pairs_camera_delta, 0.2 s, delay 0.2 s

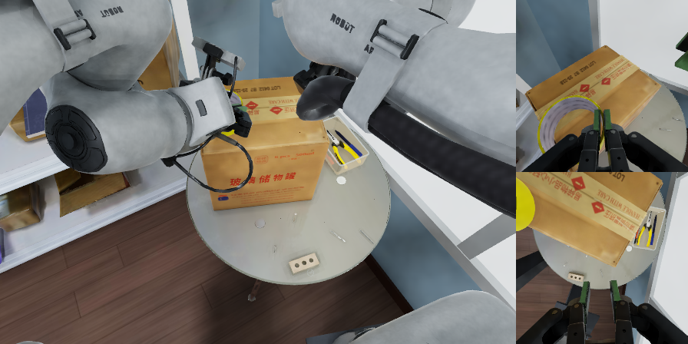R 111 -136 596, -5 43 90, 79 -54 30, 31. L -37 -114 620, 41 -25 88, 85 45 -28, 8. Camera 838, 1 -55 -84

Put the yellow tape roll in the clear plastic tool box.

R: position x=-36 y=-21 z=+1 rotation rx=-6.8 ry=-2.9 rz=-9.1 grip=-1 | L: position x=+65 y=+11 z=-13 rotation rx=+1.4 ry=+3.7 rz=+3.9 grip=-8
